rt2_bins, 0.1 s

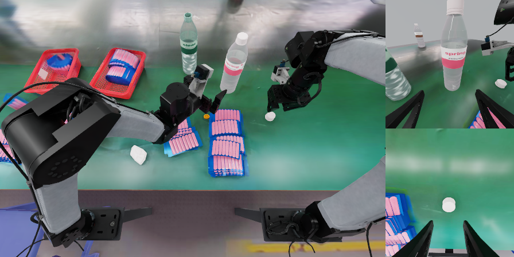R 350 -292 68, -2 -1 -100, 5 -100 1, 54. L 420 -69 105, 74 -66 -14, -67 -74 1, 94. Camera 58 -6 553, 41 1 -91, 0 -100 -1

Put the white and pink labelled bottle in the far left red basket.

0 128 128 128 128 128 128 110 128 128 128 128 128 128 1
